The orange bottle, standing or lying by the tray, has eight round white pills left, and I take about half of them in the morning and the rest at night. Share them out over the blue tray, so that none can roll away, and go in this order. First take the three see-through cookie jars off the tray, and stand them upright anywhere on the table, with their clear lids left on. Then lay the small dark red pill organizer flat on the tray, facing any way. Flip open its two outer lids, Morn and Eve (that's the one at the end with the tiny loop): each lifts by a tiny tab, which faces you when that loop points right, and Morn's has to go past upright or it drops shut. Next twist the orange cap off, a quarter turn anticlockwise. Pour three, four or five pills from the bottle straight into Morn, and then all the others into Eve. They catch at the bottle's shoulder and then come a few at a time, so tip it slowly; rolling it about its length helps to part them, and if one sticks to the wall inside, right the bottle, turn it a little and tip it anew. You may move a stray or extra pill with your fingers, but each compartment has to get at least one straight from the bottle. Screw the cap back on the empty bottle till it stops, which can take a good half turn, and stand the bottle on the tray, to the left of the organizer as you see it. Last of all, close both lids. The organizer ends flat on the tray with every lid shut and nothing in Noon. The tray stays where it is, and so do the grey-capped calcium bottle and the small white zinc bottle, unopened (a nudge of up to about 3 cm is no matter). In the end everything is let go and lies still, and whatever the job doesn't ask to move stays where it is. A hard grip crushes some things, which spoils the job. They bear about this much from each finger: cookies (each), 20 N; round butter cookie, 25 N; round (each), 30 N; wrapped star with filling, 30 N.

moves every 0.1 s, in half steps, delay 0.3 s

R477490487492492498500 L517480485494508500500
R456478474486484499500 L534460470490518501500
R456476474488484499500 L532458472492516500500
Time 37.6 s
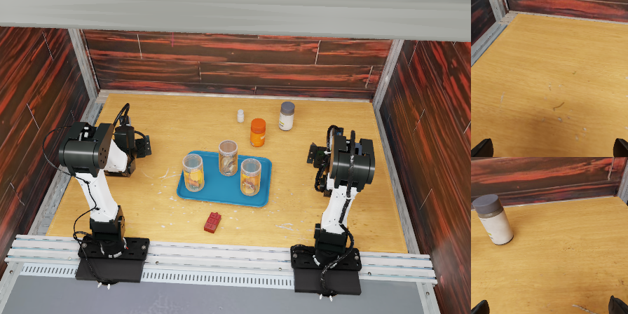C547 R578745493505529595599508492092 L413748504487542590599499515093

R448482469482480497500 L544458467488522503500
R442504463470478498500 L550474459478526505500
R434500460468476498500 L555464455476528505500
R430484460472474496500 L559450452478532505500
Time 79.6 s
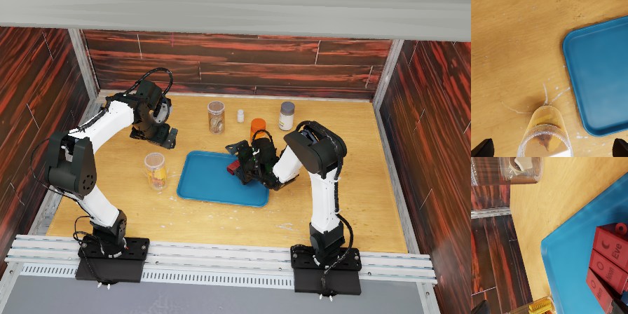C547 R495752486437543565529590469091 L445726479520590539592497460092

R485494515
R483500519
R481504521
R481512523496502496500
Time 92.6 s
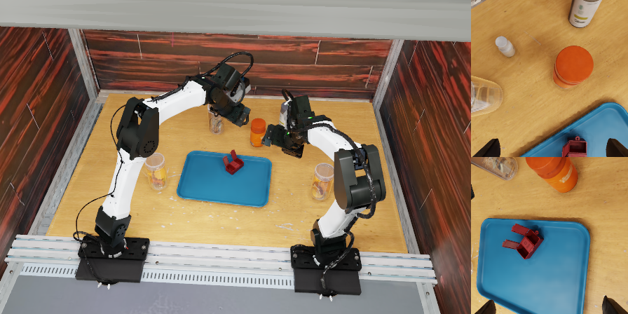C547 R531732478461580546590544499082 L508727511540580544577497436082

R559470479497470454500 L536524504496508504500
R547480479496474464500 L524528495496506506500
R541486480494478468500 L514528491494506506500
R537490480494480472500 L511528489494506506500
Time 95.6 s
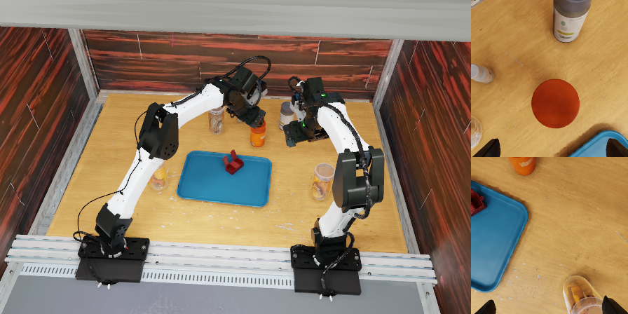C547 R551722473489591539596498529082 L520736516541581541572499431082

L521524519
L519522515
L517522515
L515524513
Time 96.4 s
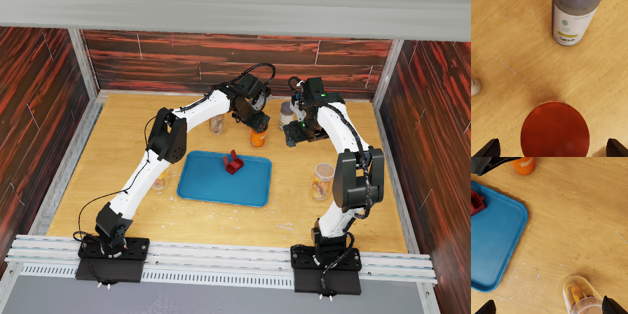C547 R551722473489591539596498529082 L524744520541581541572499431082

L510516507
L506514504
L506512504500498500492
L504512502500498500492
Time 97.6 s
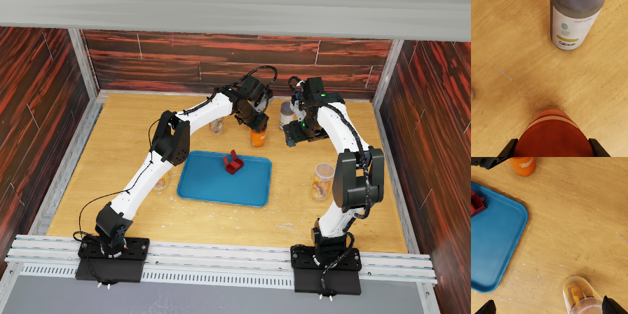C547 R551722473489591540596498529082 L526747522542581542572498431053

L496504498498500502492
L494504496498500502492
L494504496
L494504496
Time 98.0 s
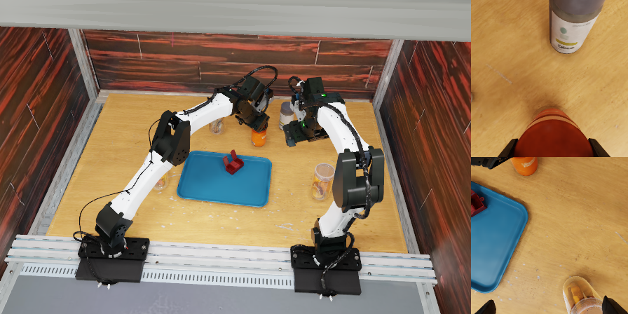C547 R551722473489591540596498529082 L527747523543580543572498431053

L494504494
L494504494
L494504494
L494504494
L494504496
L494504496
L494504496
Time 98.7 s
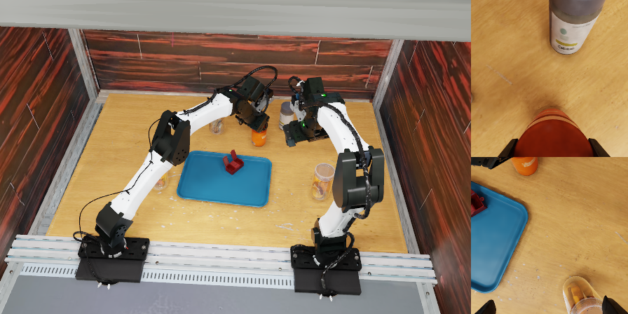C547 R551722473489591540596498529082 L527747523543579543572498431053

L494504496
L494504496
L496504496
L496504496
L496502496
L498502496
L498502496
L498502498
L496502498
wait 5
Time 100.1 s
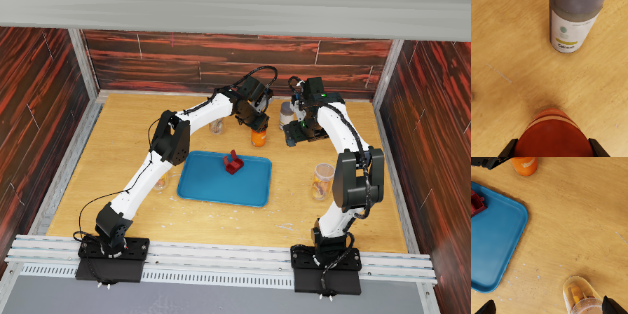C547 R551722473489591540596498529082 L527747522543580543572498431053

R484498509509496510500 L498472498498498498490
R469498518519492519500 L494442498496498496490
R465500518521490519500 L496434500496498496490
R457498519527488524500 L490422507495494478490
R447488527534486530500 L476426507488488467490
R438484532540484536500 L458436504479484457490
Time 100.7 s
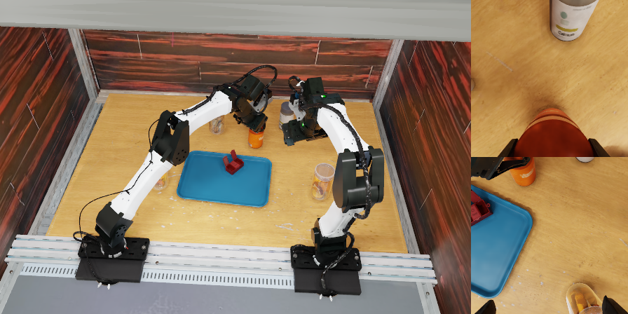C547 R549723475485589543595501531082 L524745520539583539572498431053

R432480536542482540500 L471396526489478443490
R428476538546480539500 L482378531494478434490
R428472540548478541500 L494376532498480432490
R426468542548476541500 L498380528500482430490
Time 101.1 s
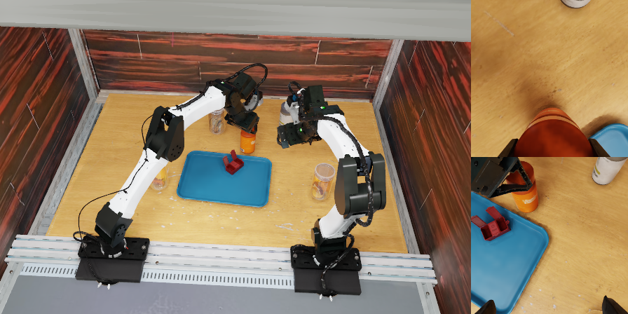C547 R543724478471581552592510537082 L515746515538589526577485438053

R426462542550476541500 L498382528500482432490
R424458542550474539500 L494382530498482432490
R424464540550470537500 L492380535500482432490
R426470538548468535500 L490380531500482434490
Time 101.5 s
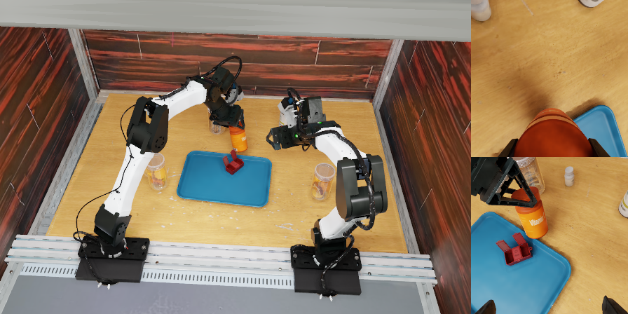C547 R533725483453564561586518547082 L505741514551584519580462454053

R428470534548468533500 L486380527500482434490
R428464530550466533500 L486380527500484436490
R429460526552464531500 L484380527500484436490
R431458524552462529500 L480380527500484436490
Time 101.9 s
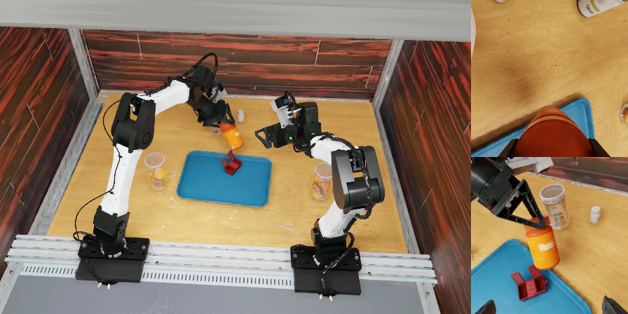C547 R523724490436543564576522562082 L496737513564575516576441472053

R431458520552462529500 L477382523500484438490
R431456518552462527500 L475380521502484438490
R431448518554462527500 L473380522502486440490
R437442518554464525500 L471380522503486442490
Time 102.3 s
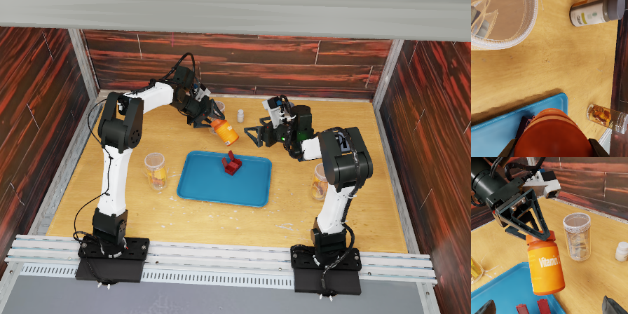C547 R513725495421522558562519576082 L488733513576563515564424493053

R447444511549468523500 L473382524507488444490
R462454500539476518500 L485390521513492453490
R478464493527484512500 L489394519516496459490
R489472489516492507500 L493396518520498463490
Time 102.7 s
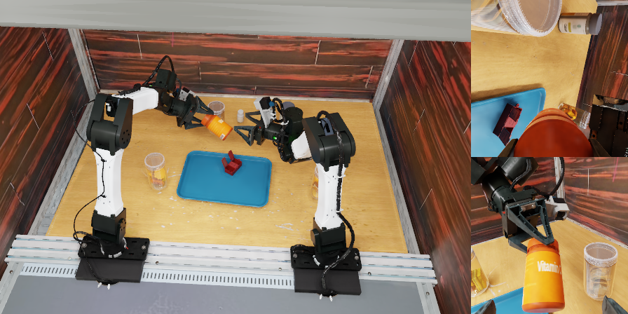C547 R503724500411503545545510589082 L479728512585549518547413513053

R494480492510496503500 L489400519520498465490
R496488494504498504500 L487406519522498469490
R496492498 L491408519524498473490
R496492498 L493410516527500474490
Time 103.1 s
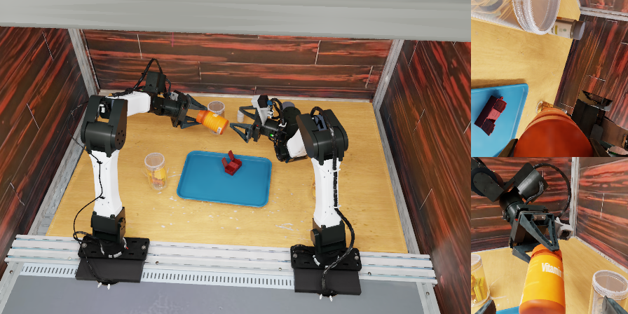C547 R499720501408492538538501593082 L475725512590539521534409525053

R496496500 L493410514527500476490
L491410515527500476490
L493414514529500478490
R500504502 L499416514531502482490
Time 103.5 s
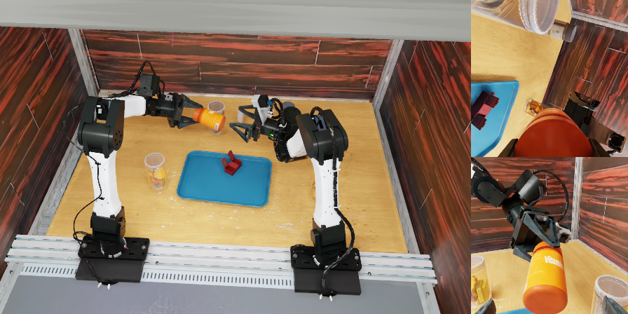C547 R499718500407491536536500593082 L472724512591534523526409531053

R500504502 L503418516533504486490
R502504502 L505420516533506488490
R502502502 L505420516535506488490
L505420516535506488490
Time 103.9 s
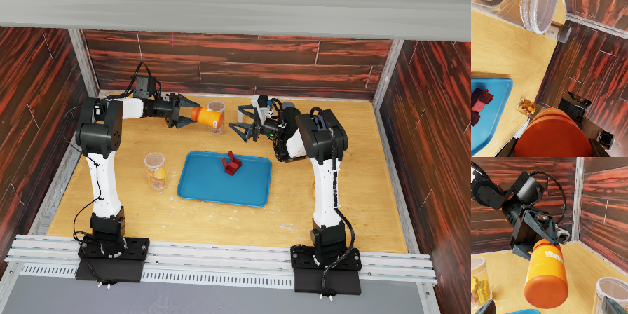C547 R499718500407490535536500593082 L470723512592530524521408534053

L503426516533504490490
L503440518530502492490
L503458516524502495490
L503476514516500497490
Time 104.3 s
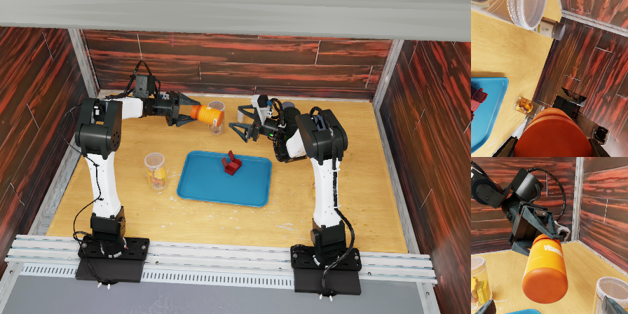C547 R499718500407490536536500593082 L471719512593527524519407531053

L501490510510500499490
L498498506
L498502504
L500506502
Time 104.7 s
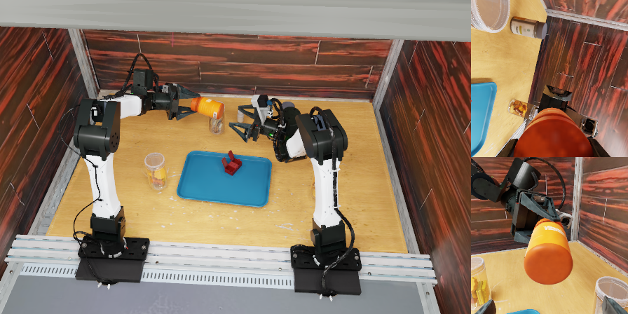C547 R499718500407490536536500593082 L471712514594522525516404521053

L500506502
L500506500
L500506500
L500506500
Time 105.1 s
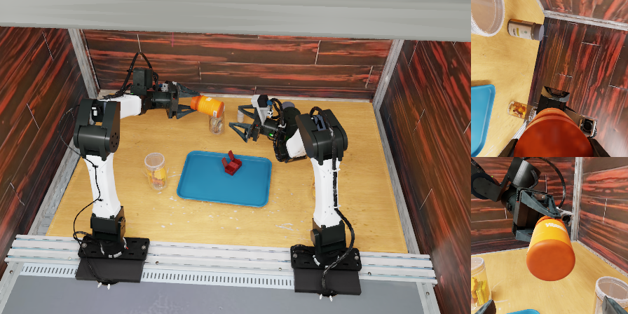C547 R499718500407490536536500593082 L471712514594521526516403519053

L500506500
L500506500
L500506500
L500506500
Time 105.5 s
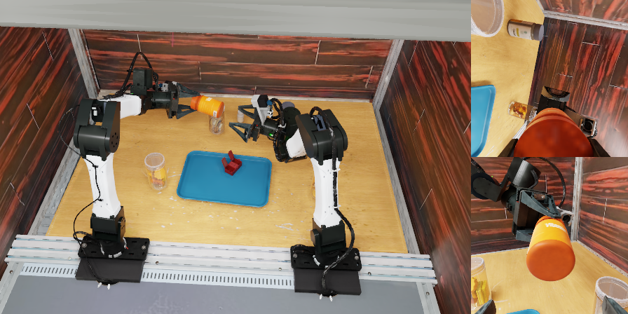C547 R499718500407490536536500593082 L471712514594521526516403519053

L500506500
L500506500
L500506500
L500506500
R475494511 L500506500
R449488523502502502500 L500506500
R428482534 L500506500
R424480538 L500504502
R448488533 L500504502
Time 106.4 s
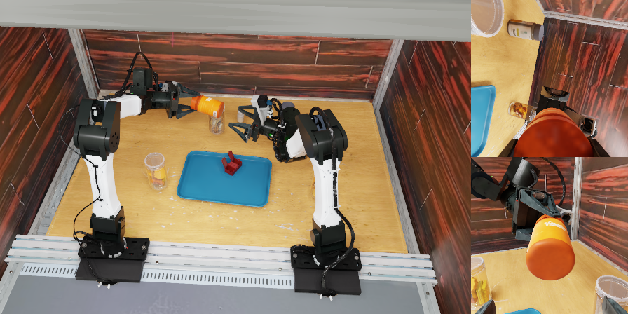C547 R498718500407491536536501593082 L471712514594521526516403519053

R460492530502506500500 L500504500
R466496528
R463494526
R465492520
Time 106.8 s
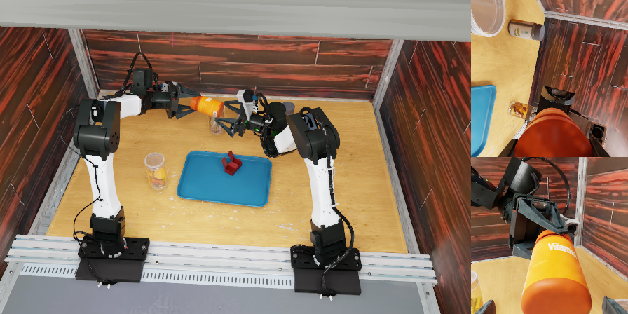C547 R487716504407489535536501593082 L471712514594521526516403519053

R473492516
R477490515
R479492515
R477492515
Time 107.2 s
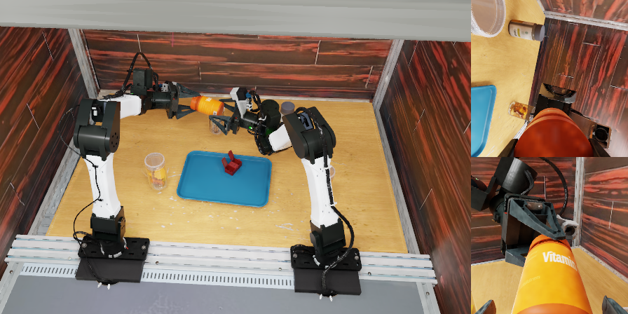C547 R482716506408490537537502593082 L471712514594521526517403519053

R475492513
R477492511
R482492509
R488492507
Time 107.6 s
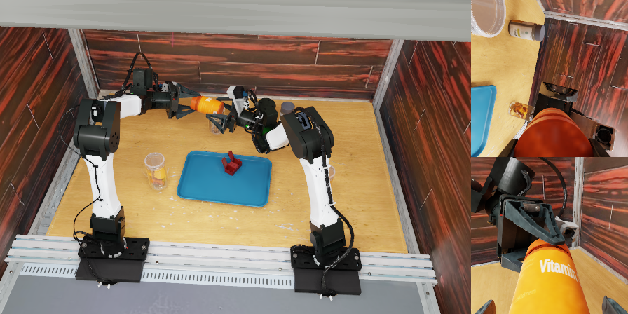C547 R480716508408490537537502593082 L471712514594521526517403519053

R490490507506500500492
R490490507506500500492
R492492504504500500484
R494496500502500500484
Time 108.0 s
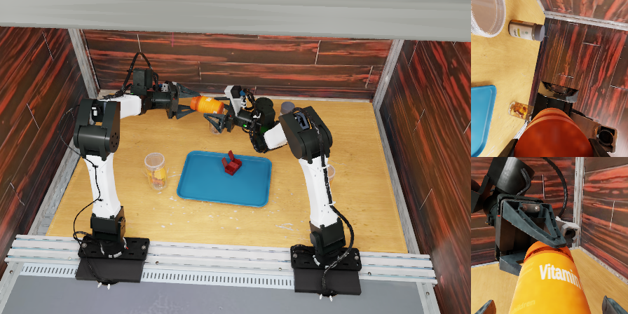C547 R478716508408490538538502593082 L471712514594521526517403519053

R498500500502500500484
R500500500500500500484
R500500502500500500484
R500498502500500502484
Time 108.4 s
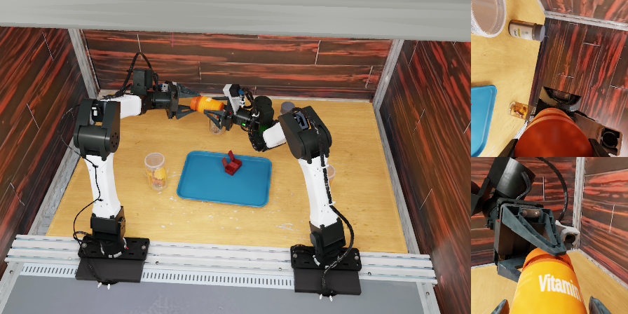C547 R477715509408490537538500593059 L471712514594521526517403519053

R500498500500500502492
R500498500500500502492
R502498500516502495492
R502498500531504488490
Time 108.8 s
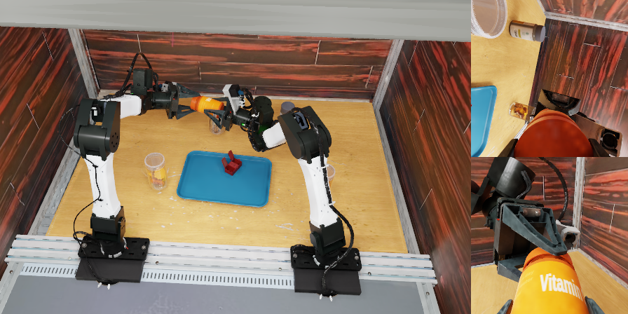C547 R477715509408490537538500593054 L471712514594522527517403519053

R500498500559508479490
R502498500578512469490
R502498500598514462490
R502498500612516457490
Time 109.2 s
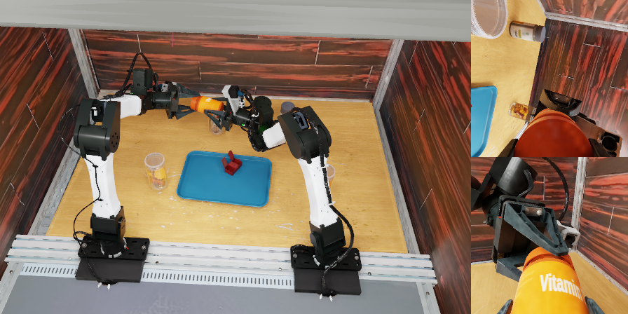C547 R477715509408490537538492592054 L471712514594522527517403519053

R502498500620518455490
R502498500623518453490
R504498502620518455490
R504496502616518457490
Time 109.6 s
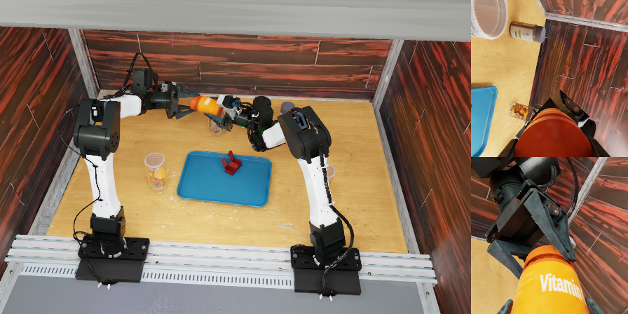C547 R477715510408489537538454580054 L471712515594522527517403519053

R504496502598516462490
R504496502584514469490
R506496502557510481490
R506496502533506488490
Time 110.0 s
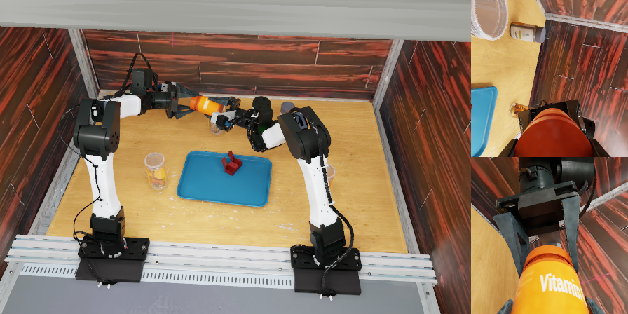C547 R477715510408488537525409533054 L470712515594522527517403519053

R506496504518504495490
R506494502510504497490
R504494502506502500490
R504494502
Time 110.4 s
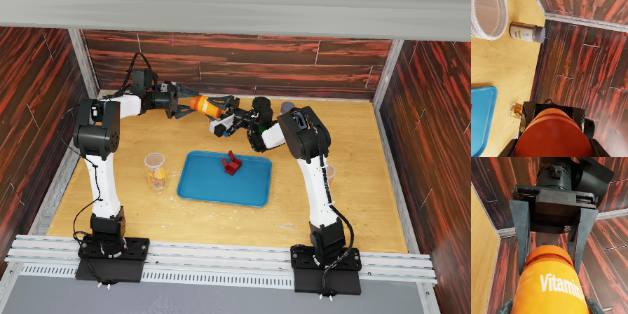C547 R477715511408488537516401507054 L470712515594521527517403519053

R504496502
R504494502
R502496500
R502496500
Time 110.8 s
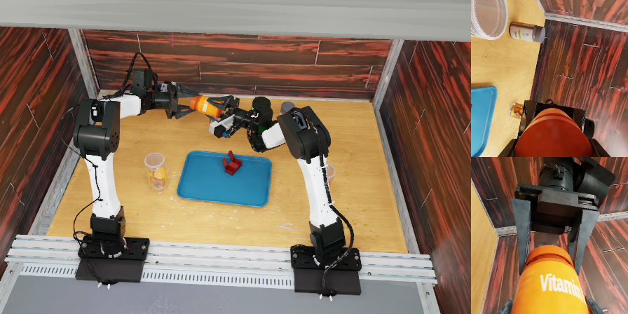C547 R477715511408488536515401504054 L470712515594521527517403519053

R502496500
R502496500
R502496500
R502496500
R502496500
R502496500
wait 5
R514500495 L488500505
R525502490 L475498511
R537508482500504498490 L474510504507502510490
R545512477498506496490 L480518497517508519490
R552520465494512492490 L493524486527512524490
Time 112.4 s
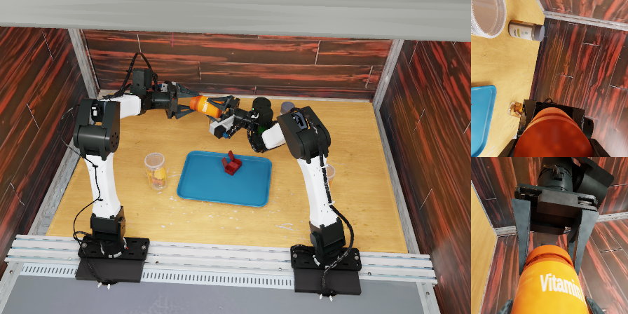C547 R477715510408487536515401503054 L470712514594521526516403519053

R551524453493516490490 L505528482536514530490
R533518450497512490490 L503524488534510526490
R531522448497512490490 L507524488536510530490
R533528448497514488490 L507526488538510532490
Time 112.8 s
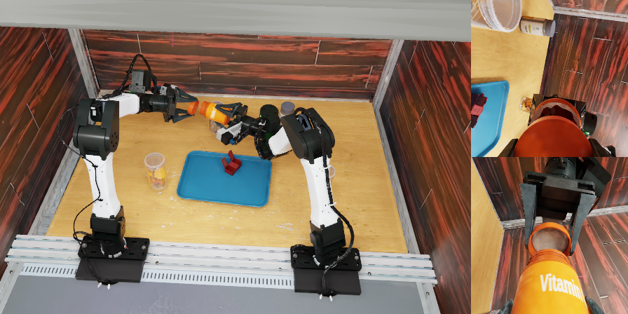C547 R484720508409489540514401505054 L469715512594526523522404517053

R531532448495514488490 L505522490536508530490
R531530446497514486490 L505520488536510530490
R531532444497514486490 L503520486538512532490
R527530446497512488490 L501514488536512530490
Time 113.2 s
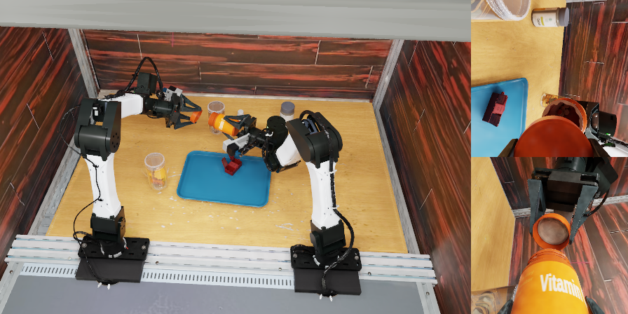C547 R492725500413495549510401508054 L471721507592534518534406504053

R527534444497512488490 L501514486536514530490
R531536442497514486490 L501516486538516532490
R527532446497512488490 L499512490534514528490
R529532444497512488490 L501516486536518530490
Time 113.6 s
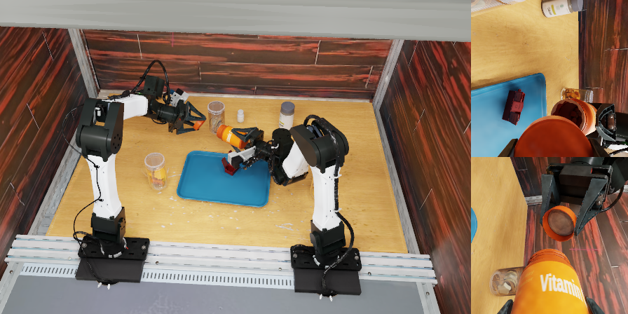C547 R499733491419503558504401511054 L475726503589544514546412489053

R531534446497514488490 L501518484538522534490
R523528455497510490490 L498510492534518528490
R512524467497506490490 L499512490534522528490
R505522480500504492490 L500514492536524530490
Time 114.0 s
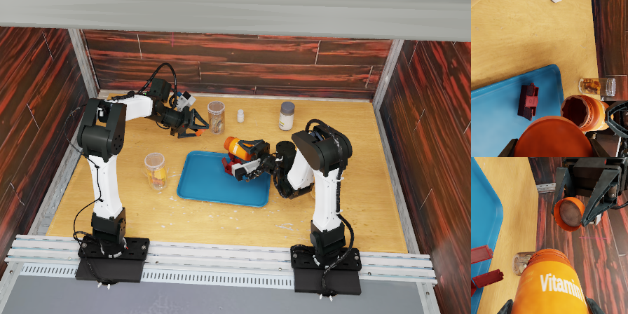C547 R506740483425510565500401515054 L477731498584553511553419474053

R499528482498500492490 L505518488538530534490
R495536482496498492490 L507520486540534536490
R489542489493496490490 L505520490540536536490
R487546491493494490490 L504522494538538534490
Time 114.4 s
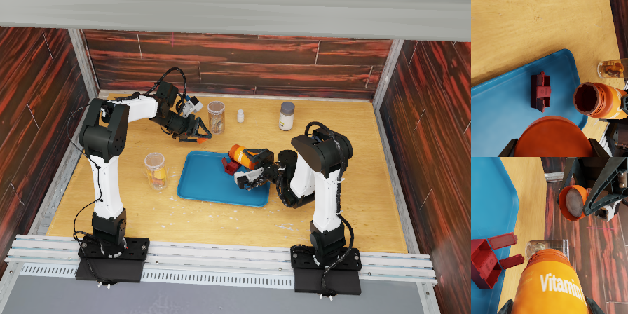C547 R509743479430514570497401516054 L479736493579561506558430459053

R487534491494494492490 L498514506532526526490
R486530493496492494490 L496518506527524524490
R484524493496492494490 L494522506523522525490
R482526495496492494490 L498522506523522525490
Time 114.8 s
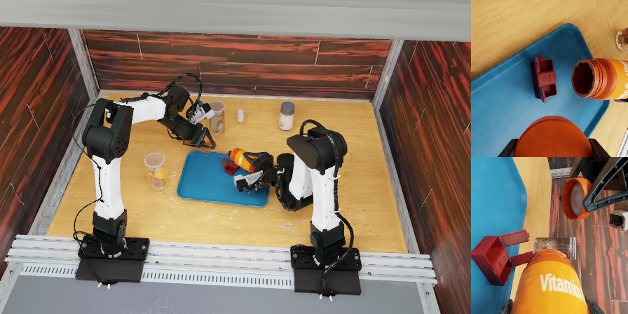C547 R510748479431517571495402518054 L483739487570571500556444439053

R482522493496492494490 L499516510519518521490
R484518493498492496490 L497512512519514517490
R485514491498492496490 L495510516519514517490
R485514491498492496490 L497510514519514517490
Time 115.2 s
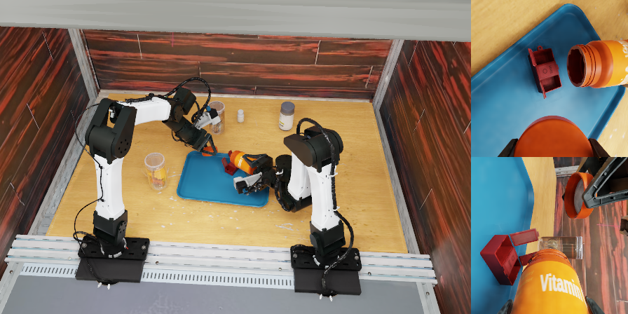C547 R510750480432518571494402519054 L484742484565576498553453429053

R485512491498490496490 L501512510517516517490
R485512491496490496490 L501510510517514517490
R487512491496492496490 L497506516515510513490
R489512491496494496490 L495502520513506509490
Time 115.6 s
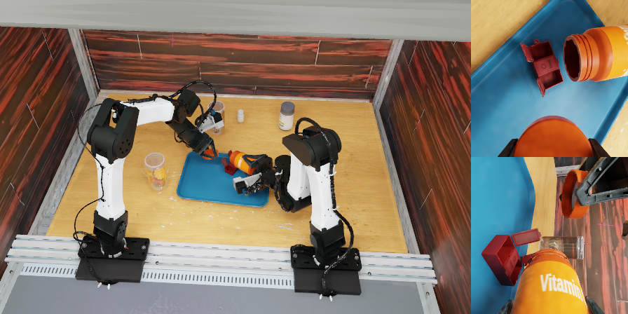C547 R509751480432518571493402519054 L484745482559580497549461422053

R493512490494494498490 L493500524510502507490
R498510494496496498490 L493498524510500507490
R500506498 L495496524508498506490
R502504500 L495496524508498506490
